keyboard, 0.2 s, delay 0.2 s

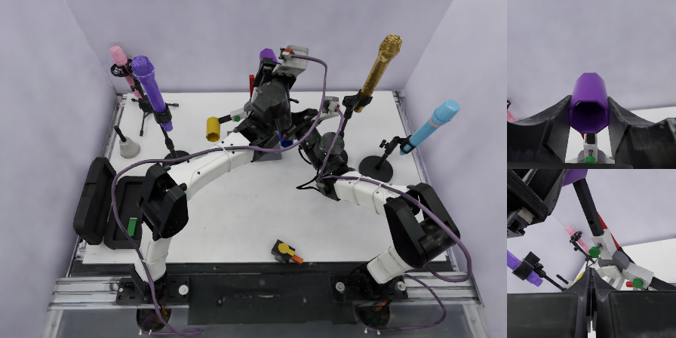R 60 647 568, -46 -23 85, 59 63 49, 0. L 37 542 634, -2 -19 98, 97 24 7, 41. Camera 948, -1 86 51, 100 1 0

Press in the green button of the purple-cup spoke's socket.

R> a8 r1 w2 k3 q1 j8 L> x41
